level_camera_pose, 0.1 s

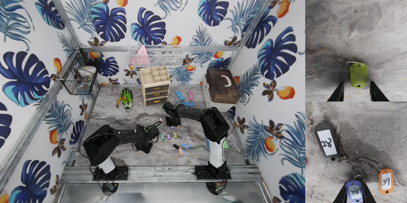R 151 875 456, 2 99 14, 100 -3 5, 24. L -55 878 274, -3 100 -2, 91 2 -41, 41. Camera 892, 0 79 62, 100 0 0
R538719364502599514600497505024 L486720318497600498591502459041

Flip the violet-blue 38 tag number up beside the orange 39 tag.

R538719364502599514600497505013 L487720319499600499591501460041
